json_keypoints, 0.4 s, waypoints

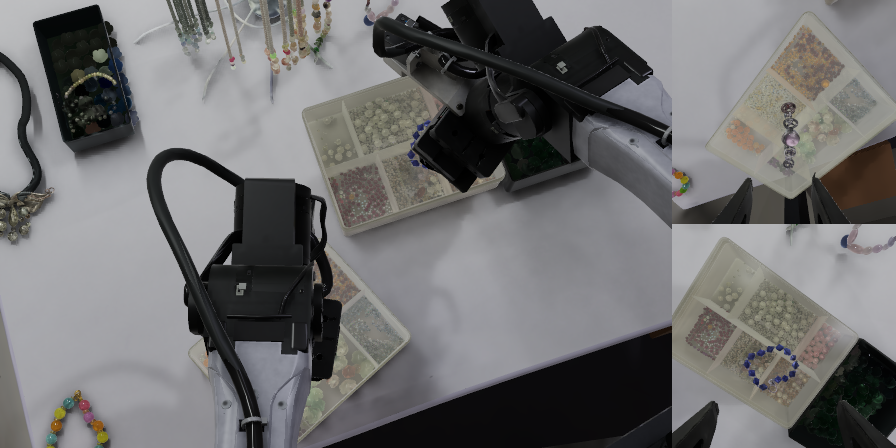R 383 -191 106, 30 12 -94, 39 -92 1, 81. L 291 52 107, 4 -2 -100, -62 -78 -1, 40. Camera 163 70 1007, 21 -12 -97, -51 -86 0
{"right": {"points": [346.6, -205.8, 219.6, 363.4, -145.1, 105.7, 402.9, -237.6, 106.6]}, "left": {"points": [286.0, 54.7, 226.9, 272.7, 28.6, 106.7, 310.0, 75.3, 107.3]}}

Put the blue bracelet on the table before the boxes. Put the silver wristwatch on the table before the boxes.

{"right": {"points": [346.8, -203.4, 217.0, 362.6, -141.9, 103.7, 402.4, -233.0, 103.4]}, "left": {"points": [285.4, 54.0, 224.8, 271.1, 27.4, 104.9, 308.6, 73.5, 105.0]}}
